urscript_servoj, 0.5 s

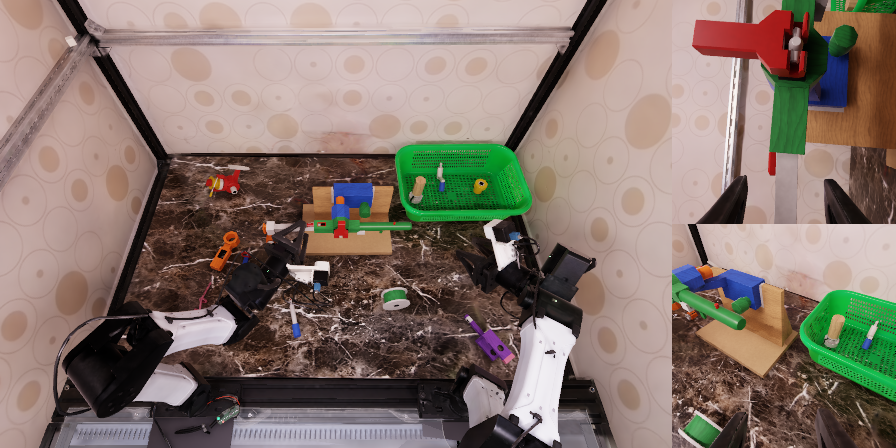R joints -26 53 44 -34 -58 -39, 273 -305 235, 77 53 -36, 56 -83 -2, 43. L joints -41 84 23 63 -10 89, 329 66 207, 86 -50 5, 3 -5 -100, 49. Camera -89 -15 912, 53 0 -85, 0 -100 0
servoj([-0.4578, 0.9228, 0.7607, -0.5996, -1.0206, -0.6726]) # right
rq_move(134) # right
servoj([-0.7090, 1.4624, 0.4031, 1.1033, -0.1687, 1.5472]) # left
rq_move(118) # left

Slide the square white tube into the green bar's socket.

rq_move(132) # right
servoj([-0.7079, 1.5181, 0.4369, 1.1324, -0.1671, 1.5525]) # left
rq_move(119) # left
